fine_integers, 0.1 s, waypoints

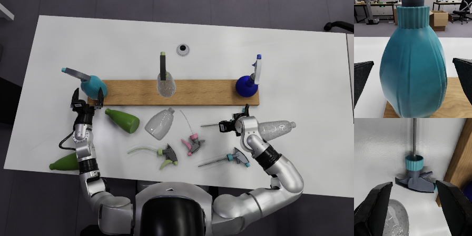R 279 -228 76, 21 -6 -98, 97 14 20, 45. L 392 320 119, 100 1 -9, 1 -100 -1, 78. Camera 140 -20 859, 20 2 -98, 1 -100 -2
27915,-22833,7580,19387,22087,1446,4466,39175,32048,11912,-23077,-36,-21157,7780

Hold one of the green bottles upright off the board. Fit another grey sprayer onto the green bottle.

27955,-22760,7592,19518,22107,1582,4448,36410,32040,13794,-22859,-126,-21536,7780
